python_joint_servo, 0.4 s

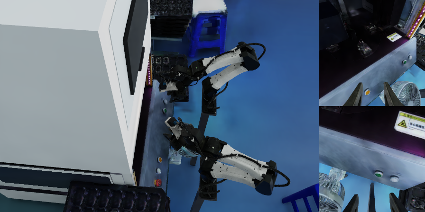R joints 12 49 25 -34 -5 -6, 216 -172 79, 51 18 -84, 33 -94 -1, 45. L joints -21 28 32 -32 13 7, 208 110 214, 72 -51 -47, -58 -82 0, 32. Camera 186 736 1431, 5 -53 -85, -100 -10 0
right.servo_j([0.202, 0.854, 0.431, -0.585, -0.079, -0.106])
right.gripper.move(0.045)
left.servo_j([-0.371, 0.491, 0.554, -0.566, 0.219, 0.114])
left.gripper.move(0.032)

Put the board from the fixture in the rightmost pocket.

right.servo_j([0.613, 1.299, 0.504, 0.129, 0.305, 0.242])
right.gripper.move(0.036)
left.gripper.move(0.033)
